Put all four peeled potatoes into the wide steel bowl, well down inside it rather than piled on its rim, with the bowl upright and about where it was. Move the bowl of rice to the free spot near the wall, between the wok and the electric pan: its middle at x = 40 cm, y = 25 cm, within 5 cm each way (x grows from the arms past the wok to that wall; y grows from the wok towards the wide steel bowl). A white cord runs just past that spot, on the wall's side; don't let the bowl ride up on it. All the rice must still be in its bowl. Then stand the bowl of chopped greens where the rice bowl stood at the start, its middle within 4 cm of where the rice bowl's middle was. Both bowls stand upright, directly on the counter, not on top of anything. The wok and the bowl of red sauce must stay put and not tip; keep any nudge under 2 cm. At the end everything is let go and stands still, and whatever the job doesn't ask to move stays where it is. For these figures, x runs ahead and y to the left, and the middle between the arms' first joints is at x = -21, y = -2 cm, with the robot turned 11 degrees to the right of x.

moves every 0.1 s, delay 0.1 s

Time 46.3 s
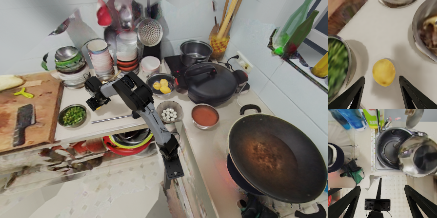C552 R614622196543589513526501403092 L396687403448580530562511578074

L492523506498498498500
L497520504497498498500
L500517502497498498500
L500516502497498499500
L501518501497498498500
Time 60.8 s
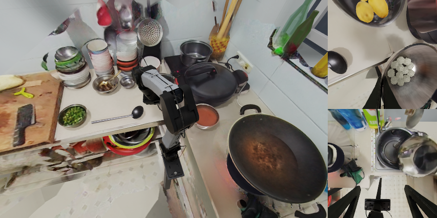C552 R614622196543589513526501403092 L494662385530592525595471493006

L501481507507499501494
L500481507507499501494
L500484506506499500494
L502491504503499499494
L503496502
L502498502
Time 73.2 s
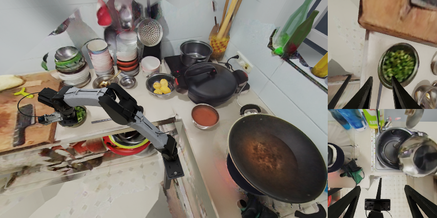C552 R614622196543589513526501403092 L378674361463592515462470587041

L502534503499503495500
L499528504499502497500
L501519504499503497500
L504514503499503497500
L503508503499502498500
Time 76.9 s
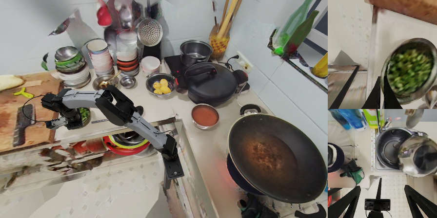C552 R614622196543589513526501403092 L387680359481598510461483590008

L497422496506503516492
L493433498506502516492
L492444499506501514492
L492452501506501513492
L492454501506500512492
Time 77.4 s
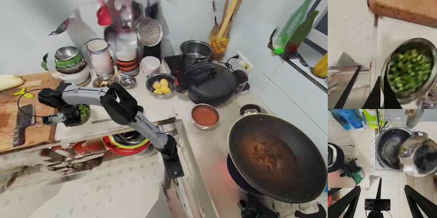C552 R614622196543589513526501403092 L388671357478597511464482592008

L492455500506500512492
L492455501506500512492
L492457501505500511492
L494465504505501509492
L495476505504501507492
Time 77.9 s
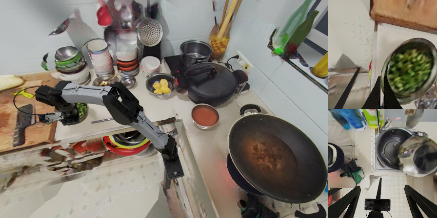C552 R614622196543589513526501403092 L388665356473595512465478591008

L495486504503501504492
L497493503
L498497501
hold
L501502499
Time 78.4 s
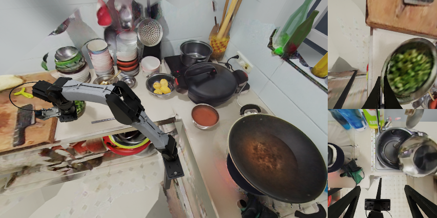C552 R614622196543589513526501403092 L386659358468593516467473591008

L501502499
L501502499
L501502499
L500502500
L500502500
hold
L500502500
L500502500
L510502502500502500492
L520502504500504500492
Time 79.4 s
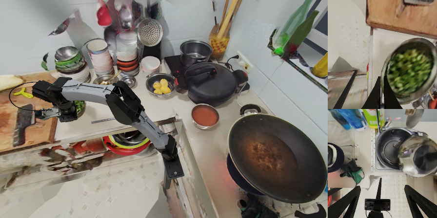C552 R614622196543589513526501403092 L386659358468593516467473591008

L539502507499507499492
L552499510500511499492
L562498515500514500492
L568498520501516501492
L571502521501517500492
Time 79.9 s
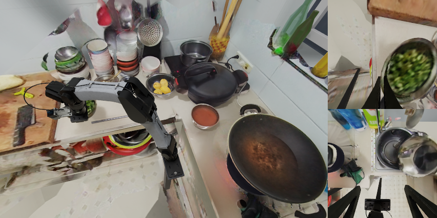C552 R614622196543589513526501403092 L402658358469593518475474593008

L571505519500517499492
L570507517500516498492
L570509516500516498492
L570509516500516498492
L570509516500516498492
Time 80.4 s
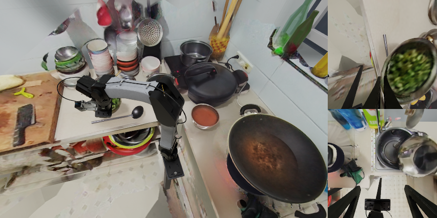C552 R614622196543589513526501403092 L430656364471593524495473596008

L570510515499515497492
L572513513499515496492
L571514511498514495492
L570515510498512495492
L569514509497511496492
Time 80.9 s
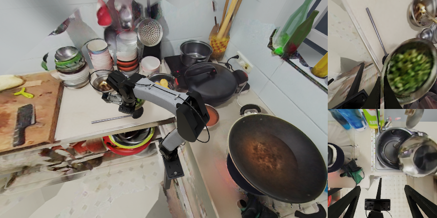C552 R614622196543589513526501403092 L457654371477592532518471594008

L568515507497509496492
L565516504496508497492
L562516503495506497492
L553521501494505498492
L543526500494503499492
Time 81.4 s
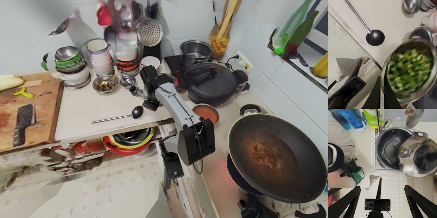C552 R614622196543589513526501403092 L487653377487591539540469586008

L528536497494498500492
L518542498495495501492
L507549496495494501492
L502555494494494501492
L499551492494495502492
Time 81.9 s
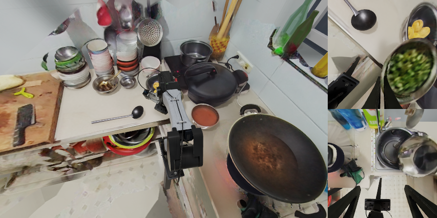C552 R614622196543589513526501403092 L499664379491592539543468584008

L499545491494496502492
L499538491494497502492
L498534492494497502492
L499533491494498502492
L499533491494498502492
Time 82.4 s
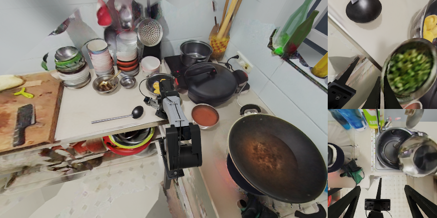C552 R614622196543589513526501403092 L499675379490591539541468585008

L499528490494498502492
L499522489493498502492
L499518490494498502492
L498516491494498502492
L498517491494498502492
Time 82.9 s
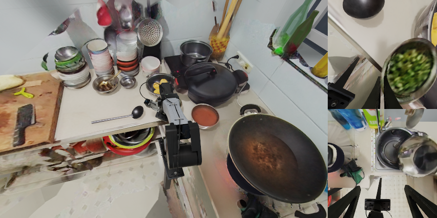C552 R614622196543589513526501403092 L499678379490592539541468585008

L498516491494499502492
L499513492495499502532
L499507495498499502532
L499505496498499501522
L499506495
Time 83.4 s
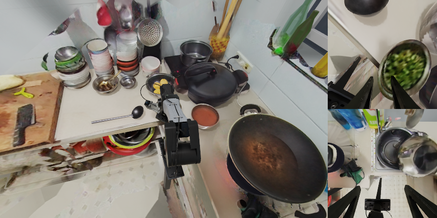C552 R614622196543589513526501403092 L499681378488593536540471587039

L499504496
L500504496
L500502497
L500501498
hold
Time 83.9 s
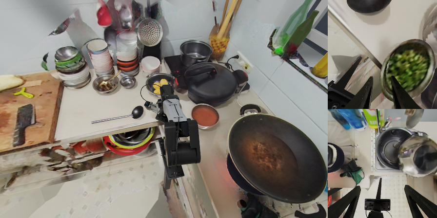C552 R614622196543589513526501403092 L499682377488593535540473587040

hold
hold
L501490498
L502481497
L503464498503500501500
L503448504508500501500
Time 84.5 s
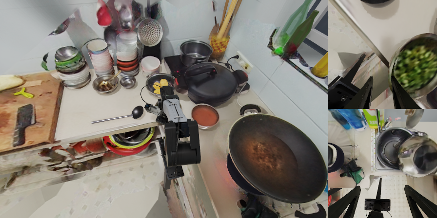C552 R614622196543589513526501403092 L499682372489596527540479589040

L503438505509500501529
L502434504508500501529
L502442506508500501537
L501452508508499501524
L501469507506499500511
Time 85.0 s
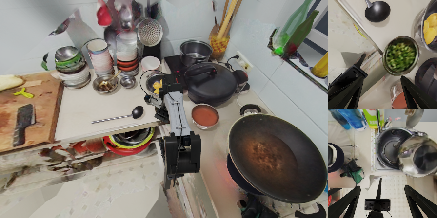C552 R614622196543589513526501403092 L501662370488595530541478588086

L500480507505499500500
L501487506504500500500
L501488506504500500500
L501488506505500500500
L501488506505500500500
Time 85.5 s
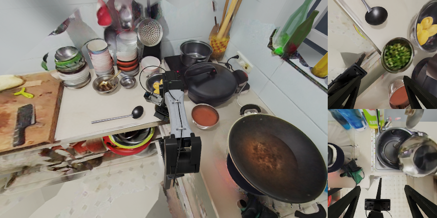C552 R614622196543589513526501403092 L501659370488594531541476588091

L500491505503500500500
L500494503
L500497502
hold
hold
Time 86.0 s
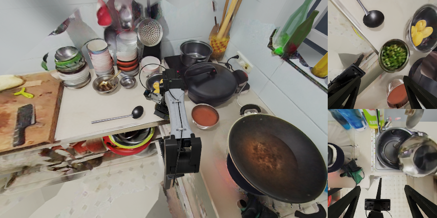C552 R614622196543589513526501403092 L501656372488593534541473587091

hold
hold
hold
hold
hold
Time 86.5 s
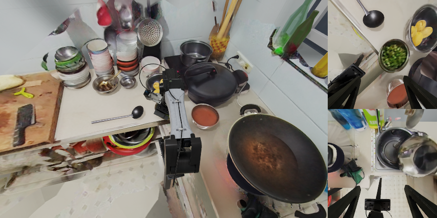C552 R614622196543589513526501403092 L501656372488593534541473587091

hold
hold
hold
hold
hold
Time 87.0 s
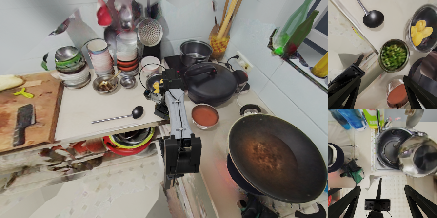C552 R614622196543589513526501403092 L501656372488593534541473587091

done
